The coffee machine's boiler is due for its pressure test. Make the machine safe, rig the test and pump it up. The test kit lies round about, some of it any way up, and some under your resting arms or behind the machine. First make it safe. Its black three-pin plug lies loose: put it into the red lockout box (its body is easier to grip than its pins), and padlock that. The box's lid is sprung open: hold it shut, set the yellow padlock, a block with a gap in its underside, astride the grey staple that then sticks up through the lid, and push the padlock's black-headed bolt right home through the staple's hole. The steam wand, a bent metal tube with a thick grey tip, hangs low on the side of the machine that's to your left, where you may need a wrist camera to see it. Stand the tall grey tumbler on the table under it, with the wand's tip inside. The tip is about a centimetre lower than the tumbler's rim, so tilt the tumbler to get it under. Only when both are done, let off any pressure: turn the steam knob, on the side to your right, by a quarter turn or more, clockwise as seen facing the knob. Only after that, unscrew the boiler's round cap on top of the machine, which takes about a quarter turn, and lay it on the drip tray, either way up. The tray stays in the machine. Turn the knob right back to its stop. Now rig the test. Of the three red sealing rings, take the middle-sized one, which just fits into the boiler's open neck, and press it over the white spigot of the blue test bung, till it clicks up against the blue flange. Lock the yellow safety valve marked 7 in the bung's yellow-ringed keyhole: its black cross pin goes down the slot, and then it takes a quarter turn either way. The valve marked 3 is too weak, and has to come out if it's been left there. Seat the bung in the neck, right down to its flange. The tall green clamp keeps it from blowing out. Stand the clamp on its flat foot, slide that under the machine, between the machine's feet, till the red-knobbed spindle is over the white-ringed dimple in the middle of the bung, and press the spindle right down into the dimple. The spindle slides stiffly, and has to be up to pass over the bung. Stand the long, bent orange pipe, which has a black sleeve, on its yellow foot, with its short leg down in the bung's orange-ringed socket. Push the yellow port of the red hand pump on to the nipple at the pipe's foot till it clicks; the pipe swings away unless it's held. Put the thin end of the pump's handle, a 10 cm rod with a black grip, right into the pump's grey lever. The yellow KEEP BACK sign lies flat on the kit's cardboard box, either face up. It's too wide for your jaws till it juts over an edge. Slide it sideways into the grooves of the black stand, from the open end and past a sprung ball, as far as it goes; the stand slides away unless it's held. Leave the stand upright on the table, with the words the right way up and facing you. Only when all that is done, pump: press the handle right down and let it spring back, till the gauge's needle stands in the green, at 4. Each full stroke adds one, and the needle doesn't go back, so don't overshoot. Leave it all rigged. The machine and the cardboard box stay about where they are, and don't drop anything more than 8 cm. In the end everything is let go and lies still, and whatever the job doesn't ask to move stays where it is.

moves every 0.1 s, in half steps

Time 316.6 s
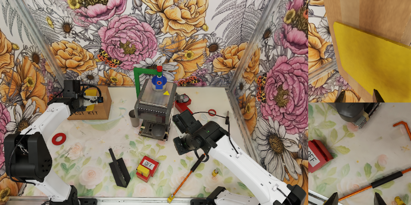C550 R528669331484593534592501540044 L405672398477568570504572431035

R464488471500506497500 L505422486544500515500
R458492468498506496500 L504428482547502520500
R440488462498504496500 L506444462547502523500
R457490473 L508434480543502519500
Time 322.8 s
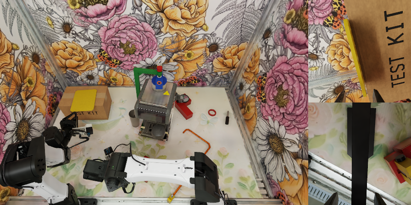C550 R467683302487597523588500547044 L399681380508510599480598492035

L531518505484516401500
L523520505478504370500
L513518507474496353500
L507516507473490346500
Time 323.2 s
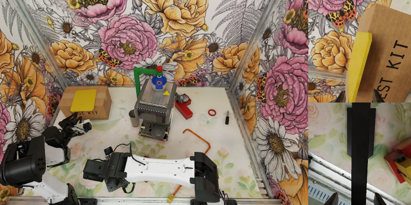C550 R467683302487597523588500547044 L402682380515510598534593485035

L504516507471488342500
L504514507470488341500
L504514507471488339500
L504514507471488339500
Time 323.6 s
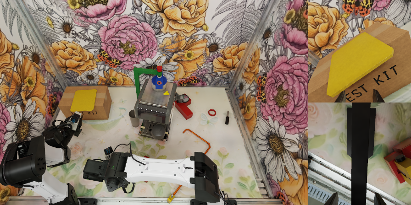C550 R467683302487597523588500547044 L401682380515509598588544483035

L504512507471488339500
L504512507471488339500
L504512507471488339500
L504512507471488339500
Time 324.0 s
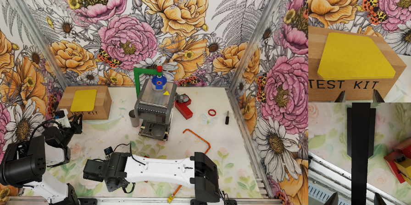C550 R467683302487597523588500547044 L401682380514509599595470490035

L504512507470488341500
L504512507471488342500
L504510507471486342500
L504508507473486344500
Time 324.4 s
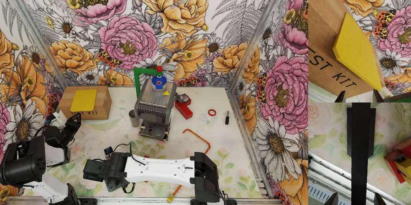C550 R467683302487597523588500547044 L401683380513511599548413503035

L504506507474486342500
L504504507474486342500
L504504507474486342500
L504504507479490386500
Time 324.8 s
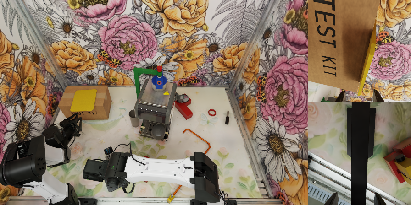C550 R467683302488597523588500547044 L401684380513513598477404515035

L504504507487494430500
L504504507494498463500
L504502507497500480500
L503502508497502489500
